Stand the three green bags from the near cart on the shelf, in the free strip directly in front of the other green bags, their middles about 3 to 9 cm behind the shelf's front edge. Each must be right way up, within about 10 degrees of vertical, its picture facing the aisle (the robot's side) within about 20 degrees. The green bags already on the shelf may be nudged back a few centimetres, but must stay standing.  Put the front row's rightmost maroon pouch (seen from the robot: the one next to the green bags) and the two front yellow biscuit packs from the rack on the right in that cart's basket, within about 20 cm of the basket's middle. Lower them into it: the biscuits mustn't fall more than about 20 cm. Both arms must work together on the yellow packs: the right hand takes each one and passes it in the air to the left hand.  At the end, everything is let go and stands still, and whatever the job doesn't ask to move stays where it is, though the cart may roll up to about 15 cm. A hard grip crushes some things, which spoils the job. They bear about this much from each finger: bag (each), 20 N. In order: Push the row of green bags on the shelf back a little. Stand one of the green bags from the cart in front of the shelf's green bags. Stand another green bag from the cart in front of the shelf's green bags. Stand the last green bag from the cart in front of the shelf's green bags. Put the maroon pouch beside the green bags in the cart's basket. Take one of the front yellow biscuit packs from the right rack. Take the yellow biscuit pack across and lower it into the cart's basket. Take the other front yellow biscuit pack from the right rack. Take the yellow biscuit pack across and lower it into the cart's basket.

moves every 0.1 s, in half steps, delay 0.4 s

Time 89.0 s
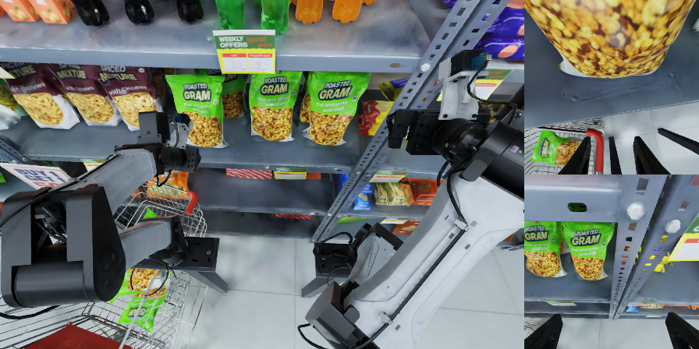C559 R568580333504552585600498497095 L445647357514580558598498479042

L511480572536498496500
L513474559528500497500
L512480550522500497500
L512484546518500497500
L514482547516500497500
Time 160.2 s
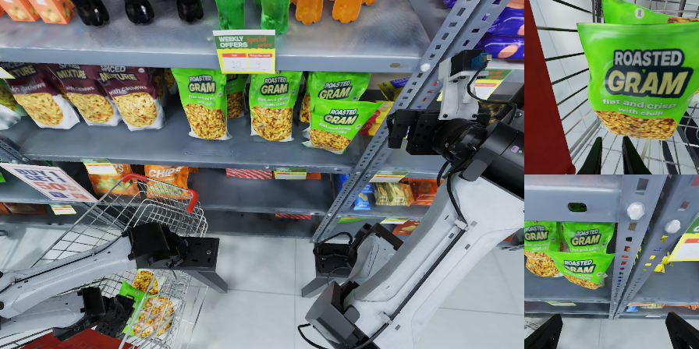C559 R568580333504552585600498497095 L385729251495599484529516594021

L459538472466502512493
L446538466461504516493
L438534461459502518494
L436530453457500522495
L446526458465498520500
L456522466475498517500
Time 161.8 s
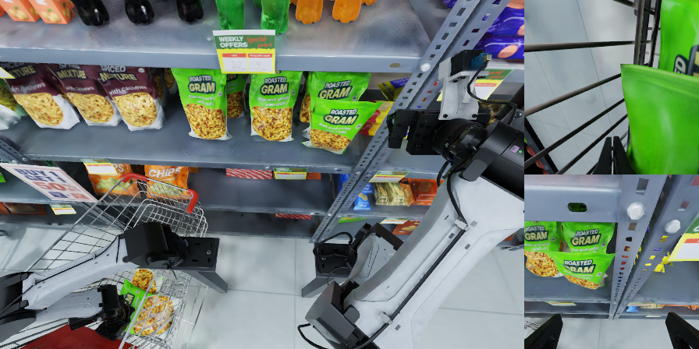C559 R568580333504552585600498497095 L373748241485588455530547583004

L560514497512496495500
L568512495512496493500
L576512499512496489500
L578512507512496489500
L569510519516500489500
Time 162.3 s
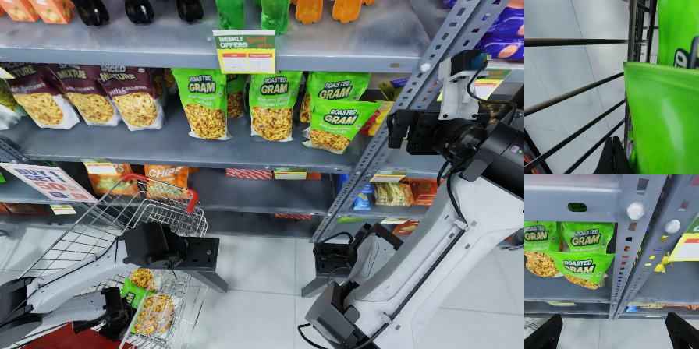C559 R568580333504552585600498497095 L374751241483590460531544584003

L562508533520502489500
L556508552528504489500
L549504566536502488500
L542502578544502488500
L540498590549502486500
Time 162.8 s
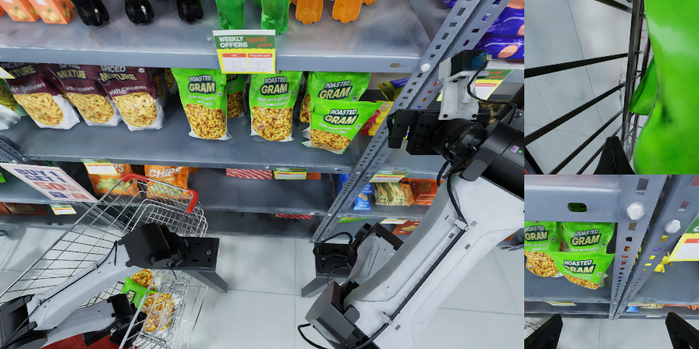C559 R568580333504552585600498497095 L385752238488592463528538588002

L540496598553500484500
L545496602557498483500
L547494606557496481500
L547490608559494481500
L543488610557494481500
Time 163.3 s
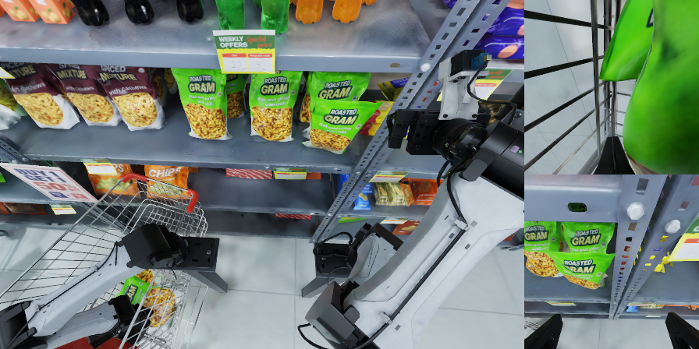C559 R568580333504552585600498497095 L391752244492597476529525592002

L539484604557492483500
L526482593551492486500
L518482581548492488500
L513482569542492490500
L511482558532494493500
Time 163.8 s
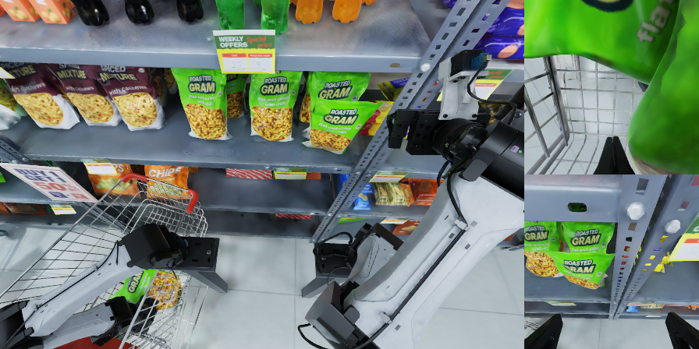C559 R568580333504552585600498497095 L397752258501600503529497596002

L514484553530494493500
L514486551528494493500
L514486549528494491500
L514488549526494491500
L518488553528494491500
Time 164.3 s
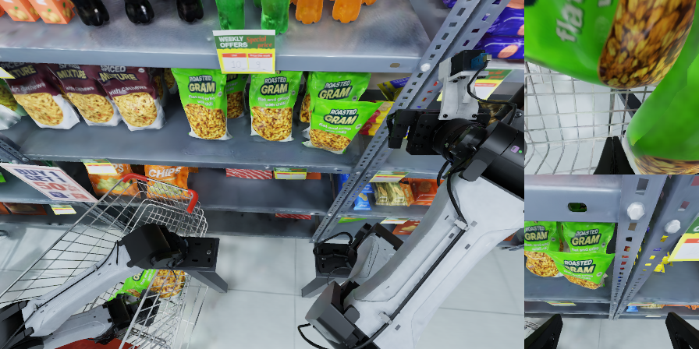C559 R568580333504552585600498497095 L399751266505598521526479594002

L520488555528494491500
L522490553526494491500
L522490547522496491500
L522490541518496491500
L518490535516496493500
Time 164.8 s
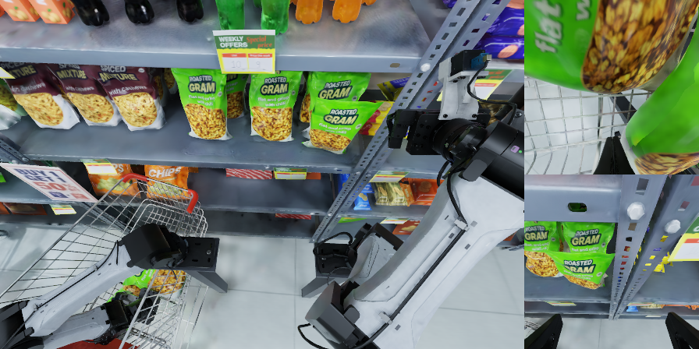C559 R568580333504552585600498497095 L399751269506595529524470592002

L518490533514496493500
L518490533514496493500
L517492529512498493500
L515494523510498494500
L511496514506500496500
